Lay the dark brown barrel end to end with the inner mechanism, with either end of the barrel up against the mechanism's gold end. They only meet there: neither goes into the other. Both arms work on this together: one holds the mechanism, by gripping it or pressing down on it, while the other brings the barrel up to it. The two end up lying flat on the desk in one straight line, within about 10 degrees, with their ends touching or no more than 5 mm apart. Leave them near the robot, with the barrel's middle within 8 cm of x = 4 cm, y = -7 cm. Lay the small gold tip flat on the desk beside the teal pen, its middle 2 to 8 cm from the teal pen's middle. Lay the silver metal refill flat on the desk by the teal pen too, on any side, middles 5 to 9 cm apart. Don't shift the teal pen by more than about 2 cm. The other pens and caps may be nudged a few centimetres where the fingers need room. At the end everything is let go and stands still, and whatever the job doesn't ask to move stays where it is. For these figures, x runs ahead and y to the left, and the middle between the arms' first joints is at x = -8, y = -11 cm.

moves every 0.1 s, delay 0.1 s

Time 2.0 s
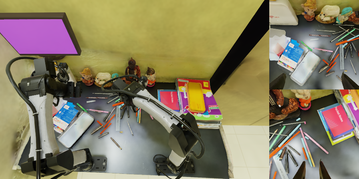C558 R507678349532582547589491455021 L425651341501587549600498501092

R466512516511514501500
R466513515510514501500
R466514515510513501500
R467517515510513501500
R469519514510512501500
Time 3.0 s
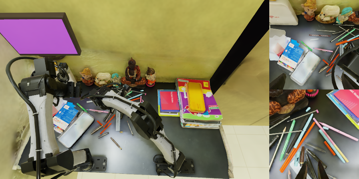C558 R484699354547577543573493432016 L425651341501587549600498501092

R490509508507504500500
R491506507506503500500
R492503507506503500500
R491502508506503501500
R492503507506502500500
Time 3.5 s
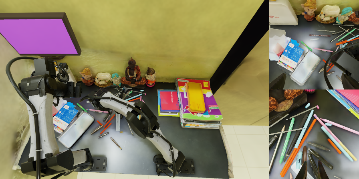C558 R482704354549576542569495428016 L425651341501587549600498501092

R493503507505502500500
R493502506505502500500
R493500507505501500500
R494497506505500500500
R495496506505500500500
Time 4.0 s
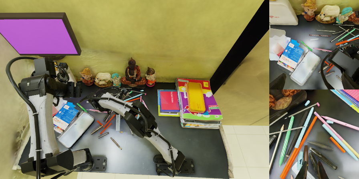C558 R481707354550576542568496426016 L425651341501587549600498501092

R495495506505500500500
R495495506505500500500
R495495506504500499500
R497496505503499499500
R499498503
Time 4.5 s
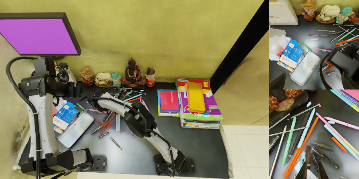C558 R480706355550575544567498426016 L425651341501587549600498501092

hold
hold
hold
hold
R496511501500498501500
R494518502500497500500
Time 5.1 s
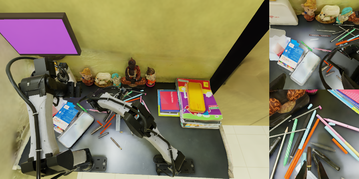C558 R480705356551573545568498426016 L425651341501587549600498501092

R497521499498496498500
R502523496497497496500
R504522496497498496500
R505520496497498496500
R505518496497498496500
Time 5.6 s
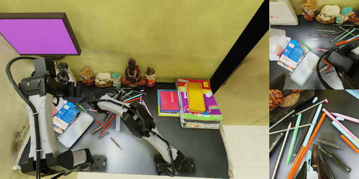C558 R477711357548574548569502428016 L425651341501587549600498501092

R506516496497498496500
R505516496497499497500
R505515496497499497500
R505515496497499497500
R506513495497499497500
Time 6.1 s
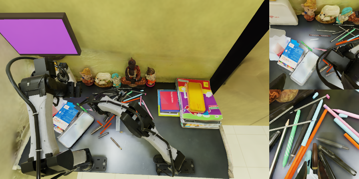C558 R476715357548574548569502428016 L425651341501587549600498501092

R506510495497499497500
R506508495497499497500
R505507496497499497500
R505507496497499497500
R505507496497499497500
R504506497497499498500
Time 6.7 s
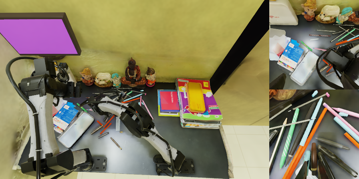C558 R477717357548574547569501428016 L425651341501587549600498501092

R503504498
R501502499
hold
hold
hold
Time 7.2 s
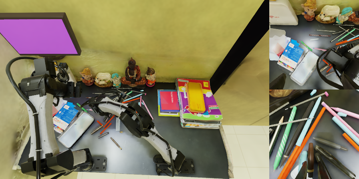C558 R478718356549573547570498429016 L425651341501587549600498501092

R500503500
R499506500
R500508500
R500509500
R501510499
R501509499
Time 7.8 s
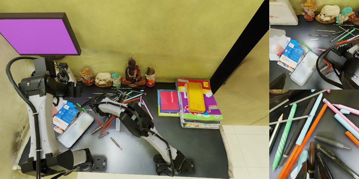C558 R477720356549574547570499429016 L425651341501587549600498501092

R501506499
R501504500
R501502500
hold
hold
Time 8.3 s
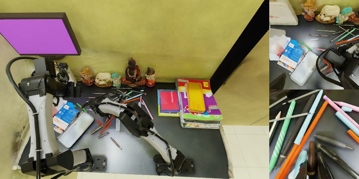C558 R478722356549574547570499429016 L425651341501587549600498501092

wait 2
R500501500500500499495
R500501500500500499495
R500500500500500500495
R500500501501500500495
R500500500500500500495
R500500500500500500495
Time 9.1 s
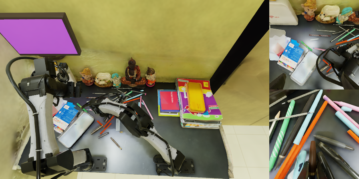C558 R478722356549574546570498429012 L425651341501587549600498501092

R498488502502500502507
R495476503504500505500
R493462505506500508500
R491449507509500511500
R493443497508492511500 L505507500500508500495
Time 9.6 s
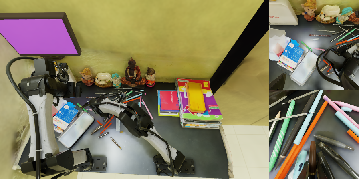C558 R477721356548574547570499429012 L425651341501587549600498501092

R498442485507484509500 L511513499500516500495
R503453470504477503500 L518521498501523499494
R504463463502474499500 L524522497502527499494
R506472460501473497500 L527521495503529499494
R508476460501473497500 L528521494504529499494
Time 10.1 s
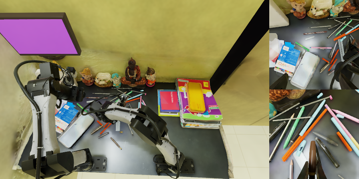C558 R478709347530575559584509446012 L428660340510589545598498483083

R508477461502473498500 L530521494504530498494
R507479461502472499500 L531521493504531498494
R507482460501472498500 L531521493504531498494
R507485459501472498500 L531522492504531498494
R506487459501473498500 L530521491504531497494
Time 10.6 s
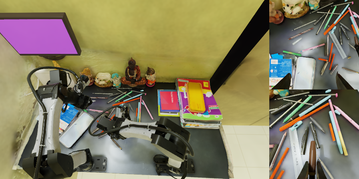C558 R482706332512574567597507475012 L435671339524589540589496454073

R506489459501473499500 L529521490504531497494
R505491459501473499500 L529521490505531497494
R505493459501473500500 L529522489505531497494
R505495459501473500500 L528523488504531497494
R505496459500473500500 L528524487503530497494
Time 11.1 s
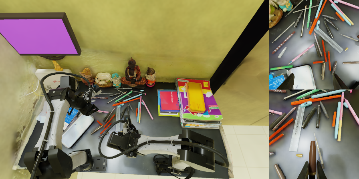C558 R487705313488573567599503514012 L444683335539588528565496424062

R505498459500473500500 L527525486503530496494
R504500459500474500500 L526526485502530496494
R504504459500474500500 L525525484502530496494
R505506459500474501500 L525524483503530496494
R505510461500474501500 L523524481503530496494
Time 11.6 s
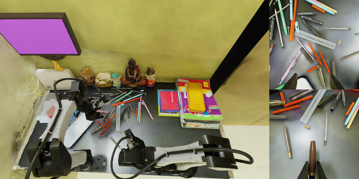C558 R491708296468574559588499548012 L451694330547587513535495406051

R504512462500475501500 L522523479503530496494
R503520469500475501500 L521523477502530496494
R502526474500475501500 L520522476502529495494
R502518484500482500500 L519522474502529495494
R501508490500489498500 L517521473502529495494
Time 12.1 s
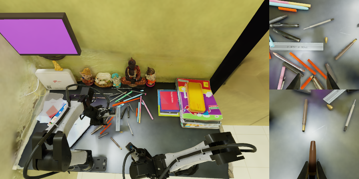C558 R494717284451574546568499574012 L457705322549587495500495400040

R497498494499494501500 L516520471502529495494
R495495495499496503500 L514519470502529495494
R495495496499497503500 L512516471502527495500
R496495497498498504500 L509513474502524495500
R497496497499499503500 L507511478501520496500
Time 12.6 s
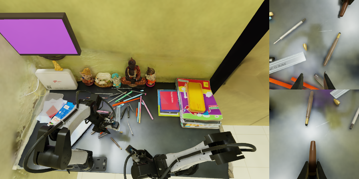C558 R494719282450575543563497578012 L461713312547586479466495406032

R498498498 L506507485501514496500
L505505487501512497500
L504505487501511497500
L504505487500510497500
L503505488500509498500
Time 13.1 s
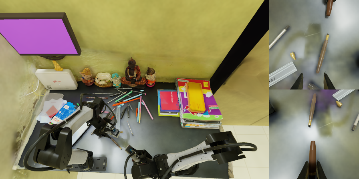C558 R494718281448574542562499579012 L462716307544585472451496413032

L503504489501509498500
L503504488500509498500
L502504489500509498500
L502503492501507498500
L502503494501505499500
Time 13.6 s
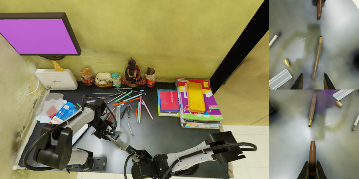C558 R494718281448574542562499579012 L463717304543585468444497417032

L502502495500503499500
L502501496
L502501497
L502501497
L502500498
L501500498
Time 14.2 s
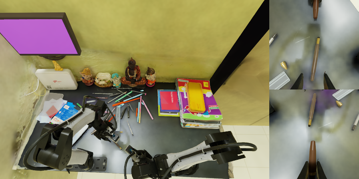C558 R494718282448574542562499579012 L463718303541585467441497419032

hold
hold
hold
hold
R499503502 L506504499
R498505503 L509508498
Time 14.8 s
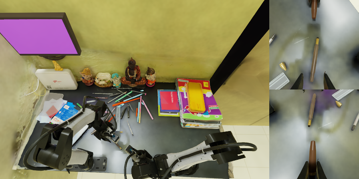C558 R493718282447574542562499579012 L463718303541585467440498420032

R500506503 L507507496
R501506503 L502508495497498500500
R500505504 L500508497498498500500
R500505504 L499509497498498500500
R501505503500498497500 L499509497498498501500
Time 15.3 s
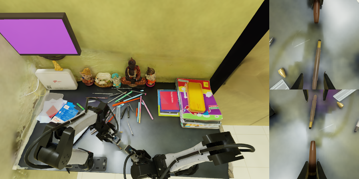C558 R492719282446573543563500578012 L465721302542585468439500421032

R501506502499498497500 L498509497497498501500
R501506502499498498500 L498509498497498501500
R501505501499498498500 L498506498498498501500
R502504500500498497500 L499503499
R502503500500498497500
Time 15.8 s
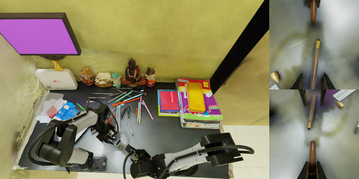C558 R492720283447573542562500578012 L465725301542585467439499421032

R501502500
hold
hold
hold
hold
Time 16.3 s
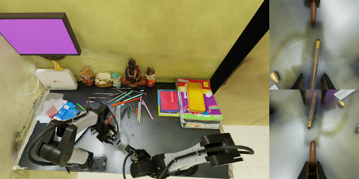C558 R492721283447574542561499579012 L465725301542585467439499421032

hold
hold
hold
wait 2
L500500500500500500495
L500500500500500500495
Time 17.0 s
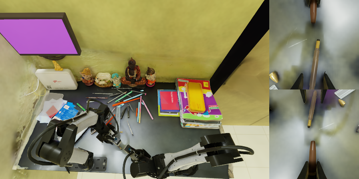C558 R492721283448575541561499579012 L465725301542584467440498420031

L500500500500500500492
L500500500500500500492
L500500500500500500492
L500500500500500500492
L500500500500500500492
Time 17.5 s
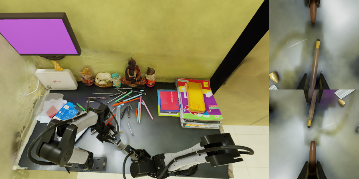C558 R492721283448575541561499579012 L465725301542584467440498420019

L500500500500500500493
L500500500500500500495
L500500500500500500495
L500500500500500500495
L500500500500500500495
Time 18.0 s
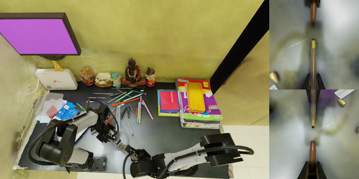C558 R492721283448575541561499579012 L465725301542584467440498420009

L500500500500500500506
hold
hold
hold
R496500504
R493500506500499500500
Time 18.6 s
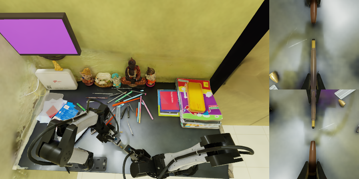C558 R492721283448575541561499579012 L465725301542584467440498420009

R491500506
R490499503499496501500
R490499503499495500500
R492499501500495500500
R492500500500496500500
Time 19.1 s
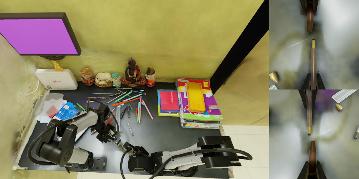C558 R490721286449575542562499578012 L465725301542584467440498420009

R491501501500496500500
R493501501
R495500499500497501500
R496499497
R497499498
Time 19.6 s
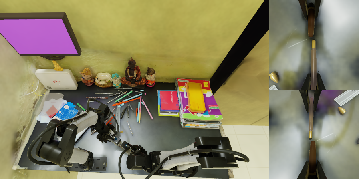C558 R488722287448575541561499579012 L465725301542584467440498420009

R498500498
R498500497
R499500498
hold
hold
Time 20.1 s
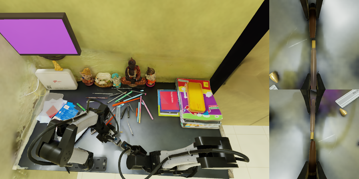C558 R487721287447575541560499580012 L465725301542584467440498420009

hold
hold
hold
R501501499500500500517 L500500500500500500522
R501501500500500500517 L500500500500500500522
R501501500500500500509 L500500500500500500513
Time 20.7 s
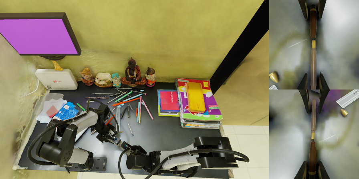C558 R487721287447574540560500580023 L465725301542584467440498420024

R502501500
R502501500
R502501500
R496489500500500505500 L501493504
R491476500500500512500 L503486508
R495470509497507507500 L500476516501492499500
R502473519493513498500 L497469525503484499500
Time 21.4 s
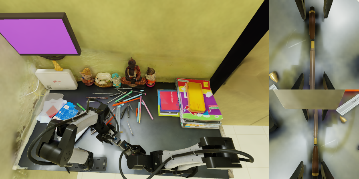C558 R486717287442571540560504580027 L464723301541584465440496420031

R502476531490519494500 L489466526503478498500
R497475538489521498500 L484466527504476498500
R500485540489521496500 L479469524504476499500
R504493539488520494500 L476471523504477499500
R503498539488520494500 L473472522504477499500
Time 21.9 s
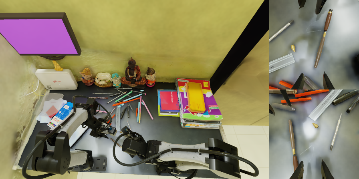C558 R489711299460580545577502564027 L459714307549584477464495407031

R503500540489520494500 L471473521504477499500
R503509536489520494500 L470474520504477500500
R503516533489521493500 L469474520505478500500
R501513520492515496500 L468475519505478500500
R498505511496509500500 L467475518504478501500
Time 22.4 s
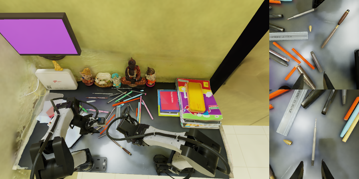C558 R492715315485591539592497540027 L445705312555583497502495400031

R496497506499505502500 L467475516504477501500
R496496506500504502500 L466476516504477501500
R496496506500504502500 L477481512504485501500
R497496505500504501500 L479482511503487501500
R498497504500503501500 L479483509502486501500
